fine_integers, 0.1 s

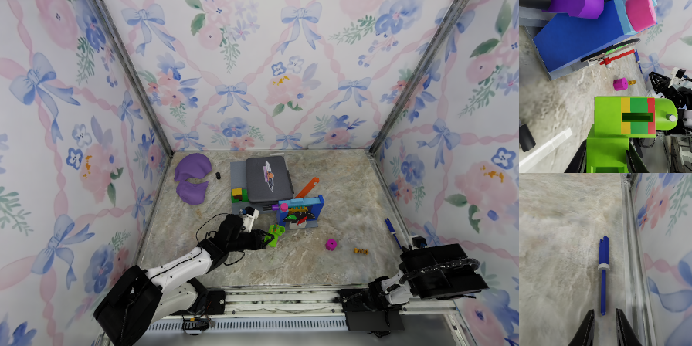R 162 -491 63, 87 -6 -49, 7 -97 25, 21. L 192 48 126, 28 -85 -45, -31 -52 80, 30. Camera -116 85 900, 62 -1 -78, -1 -100 0
16217,-49148,6276,25484,2816,14736,2102,19161,4773,12621,20658,-1598,4920,2994

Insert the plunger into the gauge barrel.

16331,-49360,6287,25505,3061,13261,3116,19164,4774,12621,20658,-1599,4923,1619
